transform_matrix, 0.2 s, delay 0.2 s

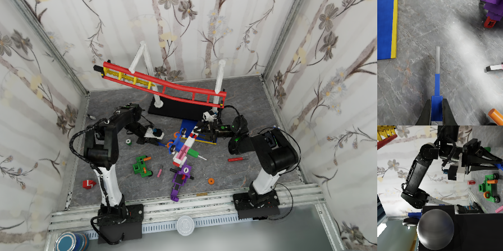R 277 -64 202, 6 100 5, -10 6 -99, 19. L 320 131 53, -28 -59 -76, -90 43 0, 14. Camera -129 -4 961, 50 -3 -86, -10 -99 -2
right matrix: 0.993 -0.098 0.062 0.277 -0.057 0.058 0.997 -0.064 -0.102 -0.993 0.052 0.202; gripper: 0.019
left matrix: -0.323 -0.904 -0.280 0.320 -0.684 0.428 -0.591 0.131 0.654 0.001 -0.757 0.053; gripper: 0.014

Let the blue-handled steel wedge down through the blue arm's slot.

right matrix: 0.993 -0.098 0.060 0.277 -0.054 0.057 0.997 -0.064 -0.101 -0.994 0.052 0.202; gripper: 0.004
left matrix: -0.173 -0.973 -0.153 0.308 -0.724 0.231 -0.650 0.152 0.667 -0.002 -0.745 0.071; gripper: 0.000
